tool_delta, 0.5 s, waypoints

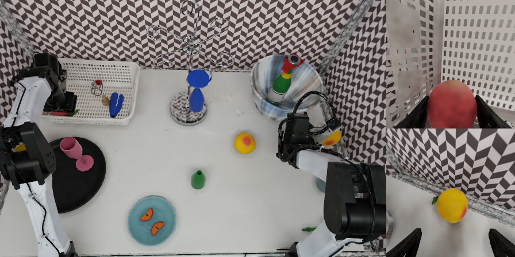R 452 775 402, 79 46 40, 45 1 -89, 94. L -440 799 520, -21 96 21, 98 20 6, 66. Camera 851, 3 87 49, 100 -3 0

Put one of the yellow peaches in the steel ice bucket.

R496496502500498496501 L495500508499498501456
